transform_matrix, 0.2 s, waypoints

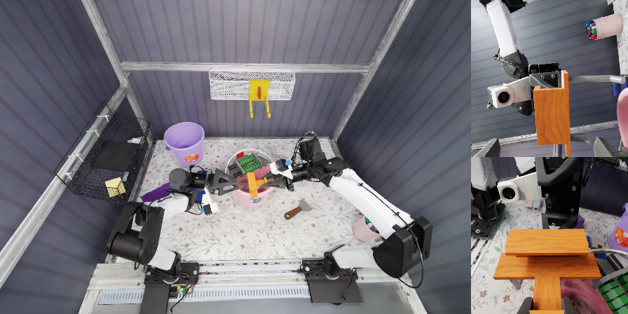R 236 -50 293, -3 92 -38, 98 11 18, 22. L 225 66 293, -18 -98 7, 24 -12 -96, 74. Camera -141 71 878, 64 -2 -76, -2 -100 1
right matrix: -0.211 0.977 -0.031 0.236 0.364 0.108 0.925 -0.050 0.907 0.184 -0.379 0.293; gripper: 0.022
left matrix: -0.954 0.242 -0.179 0.225 0.155 -0.115 -0.981 0.066 -0.258 -0.963 0.073 0.293; gripper: 0.074

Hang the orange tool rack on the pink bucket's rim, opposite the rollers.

right matrix: -0.229 0.973 -0.026 0.235 0.358 0.109 0.927 -0.049 0.905 0.203 -0.374 0.298; gripper: 0.000
left matrix: -0.964 0.199 -0.175 0.226 0.155 -0.113 -0.981 0.063 -0.215 -0.973 0.078 0.292
